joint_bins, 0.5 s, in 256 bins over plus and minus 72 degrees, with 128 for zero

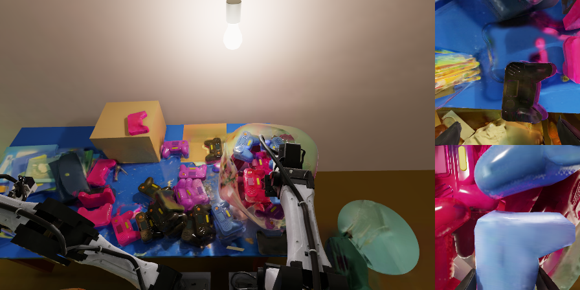R joints -9 67 53 -49 2 -9, 276 -189 141, 44 -10 -89, -2 -99 10, 53. L joints 73 131 131 -80 11 74, 169 591 139, 22 11 -97, -2 -99 -12, 91. Camera -105 -8 817, 64 2 -77, 0 -100 -3

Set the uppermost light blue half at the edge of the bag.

128 128 128 128 128 128 117 128 128 127 128 129 128 255
